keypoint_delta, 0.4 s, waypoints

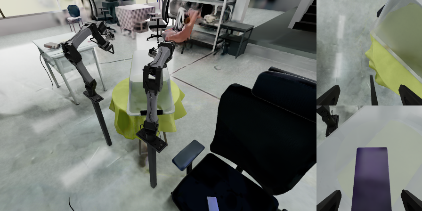R -35 523 1001, -51 72 46, 71 6 70, 92. L -417 512 1314, 33 87 35, 74 -1 -67, 92. Camera 820, 0 65 76, 100 0 0

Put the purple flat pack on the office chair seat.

R485522507505504508507494507
